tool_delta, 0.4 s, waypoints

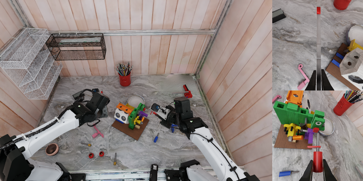R 114 686 396, -54 63 55, 47 -32 82, 16. L -202 694 427, -1 78 62, 99 -5 9, 8. Camera 858, 0 77 63, 100 1 0

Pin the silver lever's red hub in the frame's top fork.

R500500500500500500485 L483599401464519530492
